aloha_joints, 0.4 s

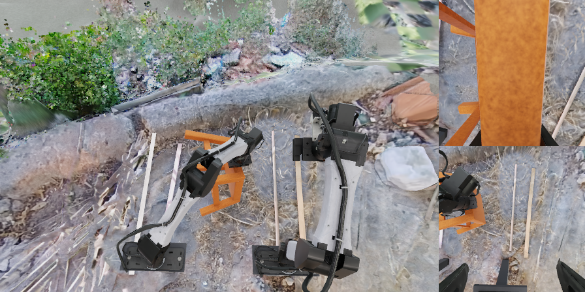R joints -13 78 98 -85 -6 -11, 274 -270 641, 46 1 -89, 1 -100 0, 92. L joints -39 151 121 -58 -11 -51, 413 -55 275, 15 14 -98, 22 -97 -10, 41. Camera -126 -22 1330, 51 4 -86, 3 -100 -2
[-0.675, 2.632, 2.109, -1.018, -0.191, -0.884, 0.45, -0.221, 1.354, 1.719, -1.480, -0.103, -0.200, 1.00]

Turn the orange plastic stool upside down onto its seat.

[-0.702, 2.843, 2.380, -1.089, -0.350, -0.931, 0.00, -0.221, 1.354, 1.719, -1.480, -0.103, -0.200, 1.00]
